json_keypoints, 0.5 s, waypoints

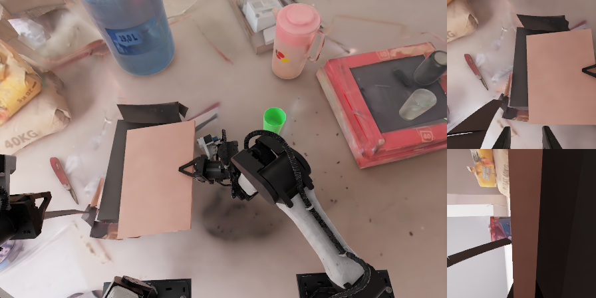R 345 165 128, 14 96 -24, 0 -24 -97, 8. L 197 389 422, 66 0 -75, 0 -100 1, 28. Camera 59 14 911, 41 3 -91, -4 -100 -5
{"right": {"points": [327.9, 49.9, 155.9, 345.2, 168.6, 141.2, 345.3, 161.9, 114.1]}, "left": {"points": [118.2, 389.2, 512.3, 197.1, 364.7, 421.9, 196.8, 412.8, 421.5]}}

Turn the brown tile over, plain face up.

{"right": {"points": [318.8, 42.9, 119.6, 338.5, 162.8, 112.4, 337.4, 153.6, 72.5]}, "left": {"points": [118.2, 389.1, 512.3, 197.1, 364.8, 421.9, 196.9, 412.7, 421.6]}}
